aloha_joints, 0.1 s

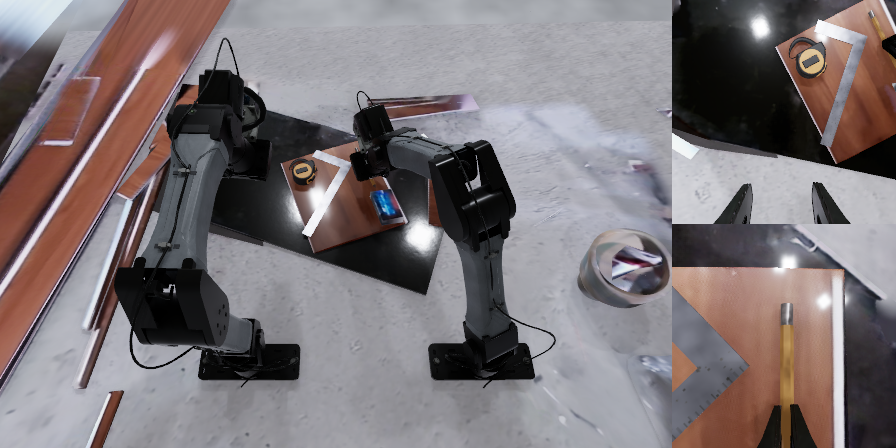R joints 25 124 87 -24 3 4, 471 -19 31, 46 16 -88, 34 -94 1, 7. L joints -2 81 83 -69 3 5, 318 212 236, 40 -6 -91, -13 -99 1, 41. Camera -165 38 874, 49 2 -87, 0 -100 -2
[-0.029, 1.413, 1.457, -1.199, 0.051, 0.084, 0.44, 0.432, 2.170, 1.515, -0.416, 0.049, 0.077, 0.08]

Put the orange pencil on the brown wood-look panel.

[-0.029, 1.413, 1.457, -1.200, 0.051, 0.084, 0.46, 0.422, 2.191, 1.542, -0.396, 0.039, 0.072, 0.00]
